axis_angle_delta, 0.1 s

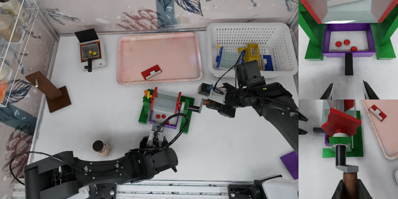R 296 -143 160, 21 56 -80, 97 -24 9, 20. L 194 47 55, 72 -17 -68, -23 -97 0, 44. Camera -11 7 905, 40 8 -91, 2 -100 -8

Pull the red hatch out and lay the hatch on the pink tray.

right position: -1.3 0.2 0.2; rotation: 0.41 0.91 0.09 5.4; gripper: 0.0
left position: 0.2 0.1 0.3; rotation: 0.18 -0.91 0.38 0.6; gripper: 4.5
